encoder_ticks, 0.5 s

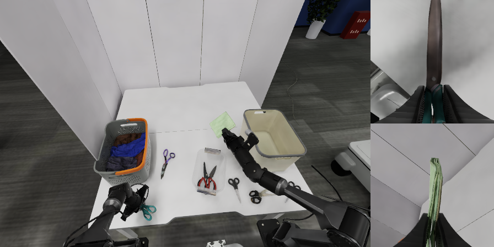R joints 40 74 -50 65 -29 -5, 376 -132 367, 97 22 -9, 6 -60 -80, 7. L joints 1 72 -29 -12 48 -44, 177 287 94, 6 -13 -99, 80 -59 13, 18. Camera -94 70 936, 69 -3 -73, -7 -100 -3
2501,2891,1480,2782,1713,1992,7,2059,2866,1721,1912,2591,1550,18

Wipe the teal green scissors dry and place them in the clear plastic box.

2501,2891,1480,2782,1713,1992,0,1960,2848,1680,1861,2616,1746,0
